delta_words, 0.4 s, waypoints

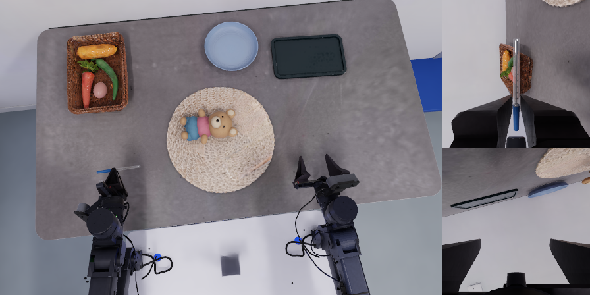R 289 884 142, -19 22 96, -96 -25 -13, 88. L -302 854 98, -15 35 92, 5 94 -35, 7. Camera 1012, 1 98 20, 100 -1 0

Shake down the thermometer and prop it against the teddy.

R right 0 L left 1 down 2 tipnear 1 cw 3 tipleft 8 close 7
